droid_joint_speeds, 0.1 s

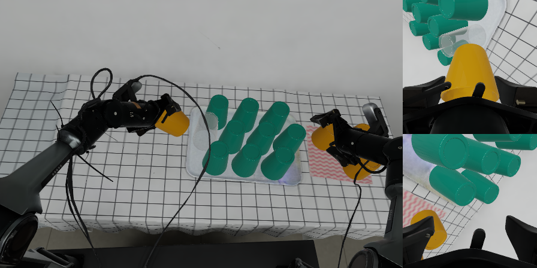R joints -28 79 -63 39 55 1, 350 -354 213, 59 24 -77, 54 60 59, 99. L joints -27 93 -70 -30 34 -32, 385 77 190, 47 -49 -74, -27 72 -64, 81. Camera 5 10 838, 45 -5 -89, 4 -100 8

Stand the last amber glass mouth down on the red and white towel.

[0.20, -0.11, 0.06, 0.28, 0.05, 0.22, 0.00, 0.10, -0.09, 0.04, -0.47, 0.14, 0.16, 0.60]
